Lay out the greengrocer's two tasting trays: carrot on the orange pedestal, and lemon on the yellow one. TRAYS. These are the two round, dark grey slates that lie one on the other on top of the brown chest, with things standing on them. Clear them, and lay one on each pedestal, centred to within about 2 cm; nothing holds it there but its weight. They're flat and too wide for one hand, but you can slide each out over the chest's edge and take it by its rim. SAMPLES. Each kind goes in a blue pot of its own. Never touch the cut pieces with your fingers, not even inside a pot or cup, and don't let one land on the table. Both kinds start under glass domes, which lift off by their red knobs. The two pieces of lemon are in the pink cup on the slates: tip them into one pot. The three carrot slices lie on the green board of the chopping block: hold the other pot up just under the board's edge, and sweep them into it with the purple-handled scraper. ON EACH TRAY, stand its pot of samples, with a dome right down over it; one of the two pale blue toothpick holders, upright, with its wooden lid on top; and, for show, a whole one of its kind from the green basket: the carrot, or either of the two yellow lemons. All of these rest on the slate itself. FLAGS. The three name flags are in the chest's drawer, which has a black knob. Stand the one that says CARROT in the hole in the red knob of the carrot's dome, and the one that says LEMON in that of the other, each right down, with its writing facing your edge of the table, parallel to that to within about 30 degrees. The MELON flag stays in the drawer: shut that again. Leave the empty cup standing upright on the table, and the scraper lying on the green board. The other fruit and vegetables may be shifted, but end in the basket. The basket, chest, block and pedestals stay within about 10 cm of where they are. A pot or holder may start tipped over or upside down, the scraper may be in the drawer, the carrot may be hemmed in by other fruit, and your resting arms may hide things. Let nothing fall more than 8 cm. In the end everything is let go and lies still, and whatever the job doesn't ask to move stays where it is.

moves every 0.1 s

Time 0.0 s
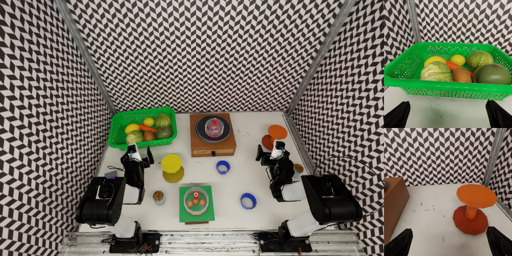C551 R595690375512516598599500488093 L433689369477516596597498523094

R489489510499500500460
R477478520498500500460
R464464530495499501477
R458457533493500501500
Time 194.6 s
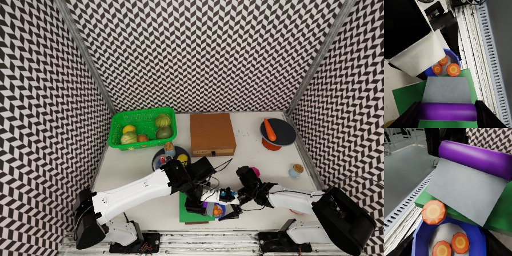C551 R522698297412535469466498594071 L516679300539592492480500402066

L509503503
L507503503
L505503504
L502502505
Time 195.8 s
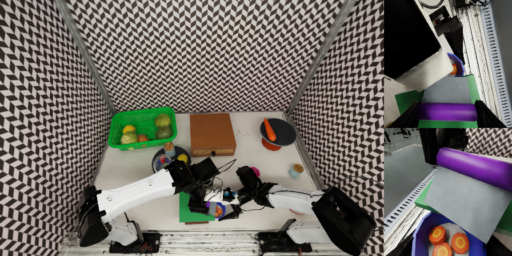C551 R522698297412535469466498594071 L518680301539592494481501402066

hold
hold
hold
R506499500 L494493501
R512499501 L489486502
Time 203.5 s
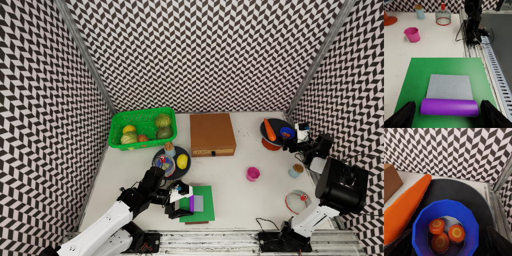C551 R621688390481535592598499521087 L500684305586551504506498400080

R504474470 L488483497
R499479466497500500500 L488483494501504499500
R495488462492503501500 L487485493500504500500
R492501455485509502500 L487486492500504500500
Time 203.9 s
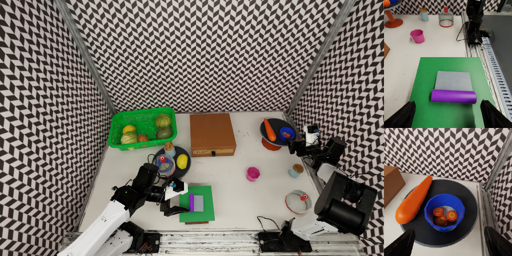C551 R623680379485536592598497518087 L496680306586551506507499400080

R493509453481514502500 L487486491500504499500
R497525449476519503489 L487486490499504499500
R501537445472523503489 L487486490499504499500
R505546443470525504494 L492489489499505499500
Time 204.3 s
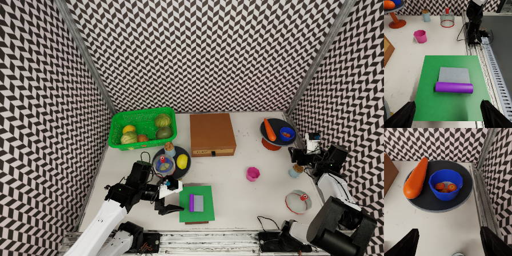C551 R623684365501552585600498500077 L492676306586551507508501400080

R508549442470526504500 L496494489499505499500
R512547443472524503500 L499497489498505499500
R514543443475523503500 L500496492499503499500
R511529459482516502500 L501495494499503498500
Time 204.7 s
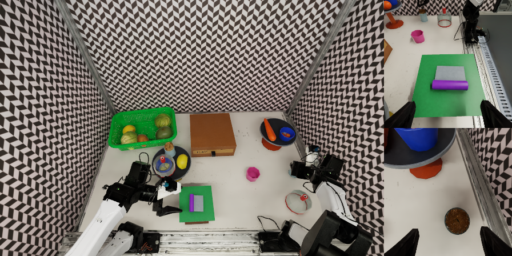C551 R627697349516572568598498479077 L491676305586552504505500400080

R506516475489510502500 L501495495
R501506489494505501500 L501496496
R500502494497503501500 L501497498
R499501496
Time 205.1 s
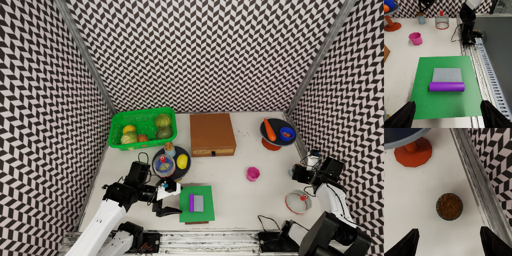C551 R628701345520576562596496474077 L491675304586550502503500400080

R499500497
R499499498
R499498499
hold
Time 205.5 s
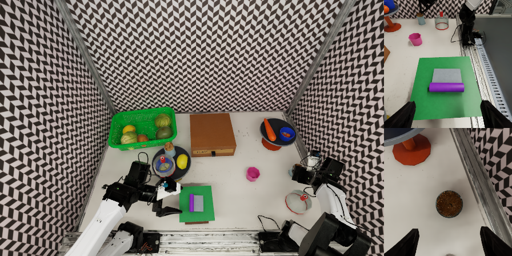C551 R628701344520577561596497472077 L491674304587550502503500400080

hold
R501498501
R501498502
R501498502
R501498502
R501498502
R500498502
R501498502
R501498501
R501498501
R501498502
R501498502
hold
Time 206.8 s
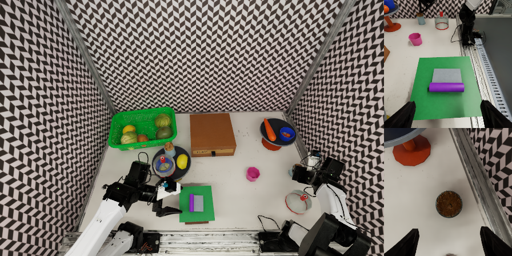C551 R628700345520577561596497472077 L491674304587550502503499400081

hold
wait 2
R501507504
R502514509
R503520512
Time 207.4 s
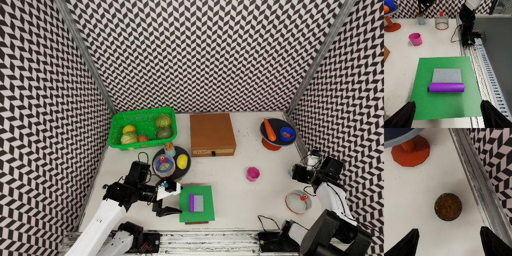C551 R629702346520577561596497472077 L491674304587550502503500400081

R502523513
R502524512
R502525511
R502525512
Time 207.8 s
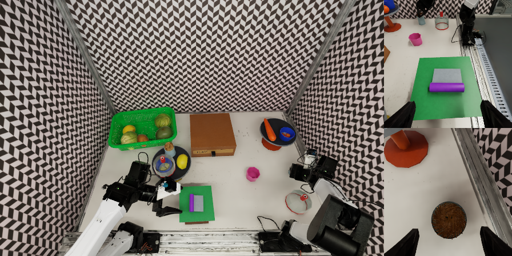C551 R630708351519577561596497473077 L491674304587550502503500400081

R503524513
R503523512
R503522512
R501515507501500499490
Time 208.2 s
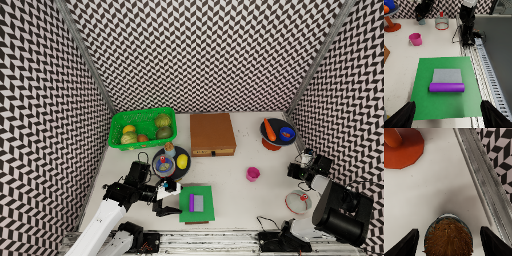C551 R631715355519577560596497473075 L491674304587550502503500400081

R499509503501500500490
R499504499501500500495
R497505497
R496506496
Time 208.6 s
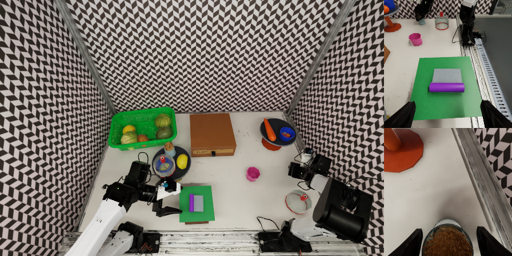C551 R632714357520576562596496473068 L491674304587550502503500400081

R496507495
R496507495499500501489
R496506496499500501489
R498503498499500501494
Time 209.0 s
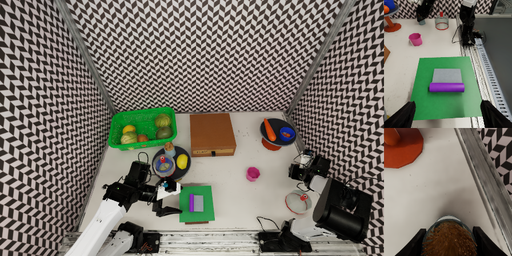C551 R631716355520577561596497473057 L491674304587550502503500400081

hold
hold
hold
R499500501500500500460
R499500501500500500460
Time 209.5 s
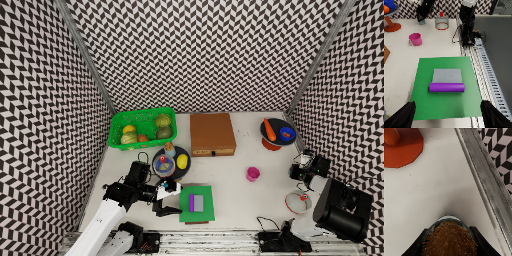C551 R631716356520577561596497473048 L491674304587550502503500400081

R500500500500500500460
R501500500500500500460
R501500500500500500460
R501489500
R501478500
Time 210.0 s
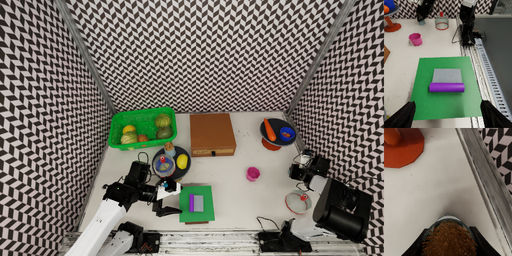C551 R631716355519577561596497473048 L491674304587550502503500400081

R501467500
R502457501
R502466501
R500481499
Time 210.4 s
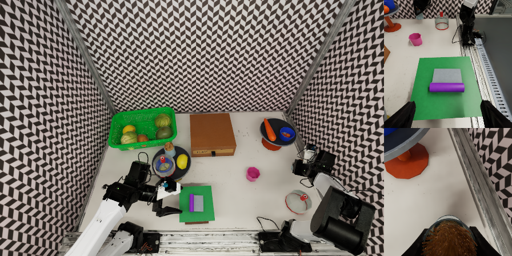C551 R631706357520576562596497473048 L491674304587550502503500400081

R498494496
R499496497
R501493500
R502492501
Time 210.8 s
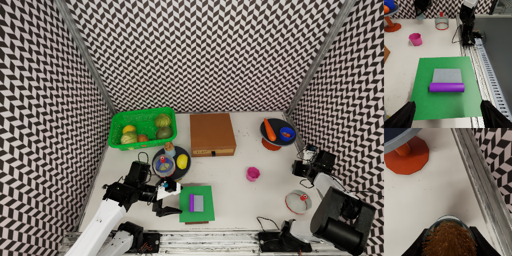C551 R630707355518578560596498473048 L491674304587550502503500400081

R502491502
R502491503
R502492503
R501496502
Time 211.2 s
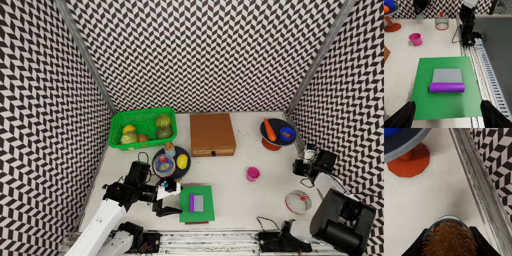C551 R631705356519577561596497473048 L491674304587550502503500400081

hold
hold
hold
R499481507
R499462514
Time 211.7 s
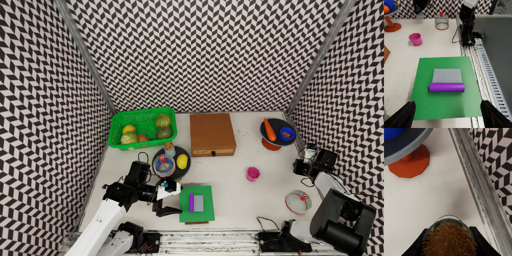C551 R631703357519577561596497473048 L491674304587550502503500400081

R498440526
R496432531
R492439533497502501490
R491452533493504503490
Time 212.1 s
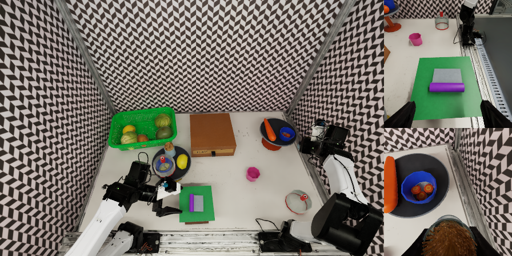C551 R630674371520570569597495477048 L491674304587550502503500400081

R491475533490505505490
R492487533490505505490
R493498532491505504490
R494502533492505503490
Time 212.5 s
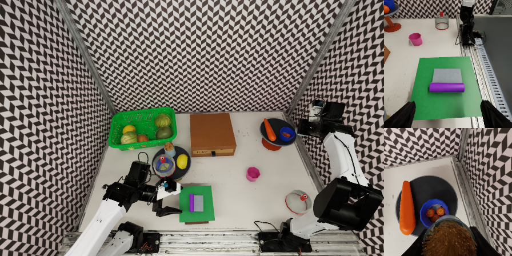C551 R627663385518572567597497477048 L491674304587550502503500400081

R494505535494505502490
R494507536495505501490
R494512534496505501490
R493517533496504500490
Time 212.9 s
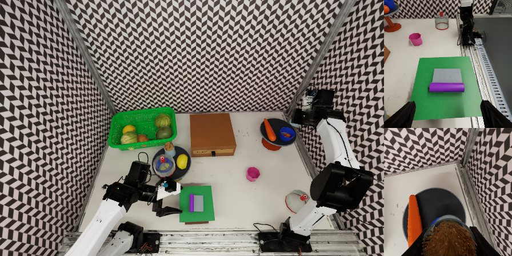C551 R624662397518574565597497476048 L491674304587550502503500400081

R494521531496504500490
R494523530497504500490
R495525528497504500490
R495525526498504500490
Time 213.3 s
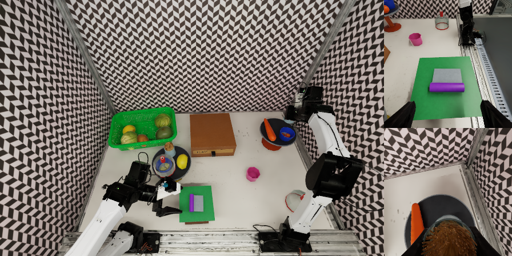C551 R621667405518575563597497476048 L491674304587550502503500400081

R497525524499504499490
R498525521500504499490
R498524520501504499490
R498525519501504499490
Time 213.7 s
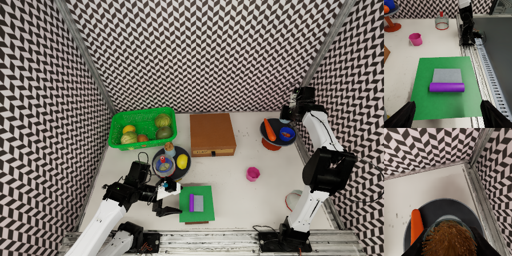C551 R619672410518576563597497476048 L491674304587550502503500400081

R500528515501503499490
R501531511500503499490
R502534507499503499490
R502535505498503499490
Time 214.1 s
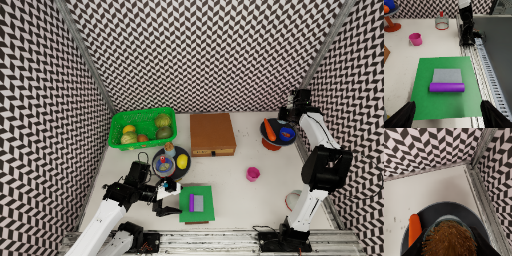C551 R618676412518575564597497475048 L491674304587550502503500400081

R502534505498503499490
R502533505499503500490
R501531505499503500490
R501531505499503500490
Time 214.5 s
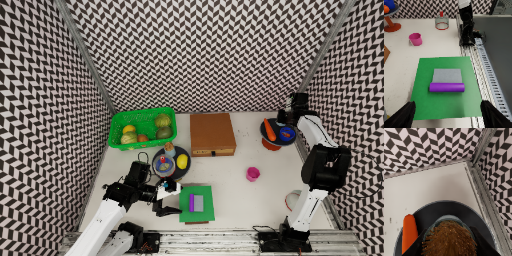C551 R619681412518575564597497475048 L491674304587550502503500400081

R501526504499503499490
R501522504498502499490
R501520503498502499490
R501518503498502499490
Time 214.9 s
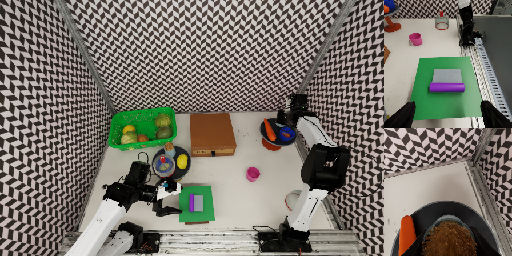C551 R619682412519575564597498475048 L491674304587550502503500400081

R501518503498502499490
R500518502498502499490
R500518501498502500490
R500513500
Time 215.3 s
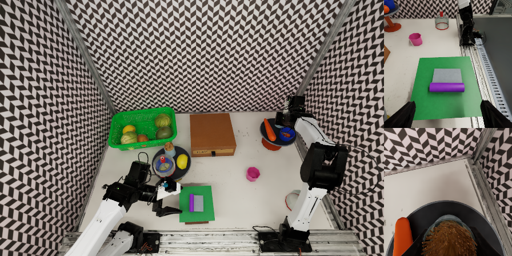C551 R619687413520575563596497474048 L491674304587550502503500400081

R501505500
hold
R500497500
hold
